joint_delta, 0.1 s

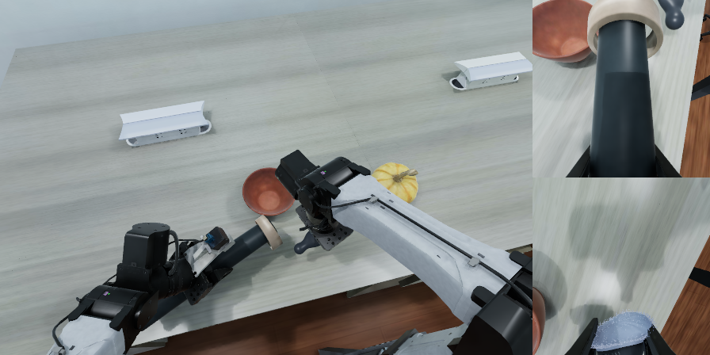R joints 21 95 72 -68 14 91, 280 -186 119, 6 -23 -97, -94 -34 2, 40. L joints -22 78 40 -18 32 36, 264 49 110, 25 -67 -70, -93 -37 1, 45. Camera 101 -12 701, 50 -12 -86, -23 -97 0

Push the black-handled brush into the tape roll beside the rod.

R499511510502499498460 L500500500500500500455
